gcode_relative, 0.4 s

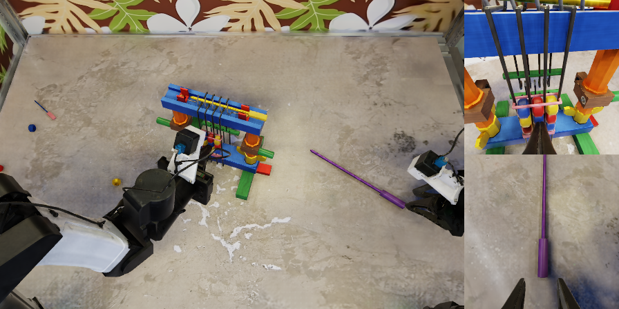R 254 -350 54, 36 49 -80, 80 -60 0, 31. L 331 52 106, 86 -45 -24, -46 -89 0, 0. Camera -6 -5 720, 48 1 -88, 1 -100 -1

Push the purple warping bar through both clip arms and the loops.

T1 G91 G1 X0.5 Y0.6 Z-0.5 A0.0 B0.0 C0.0 S32.0
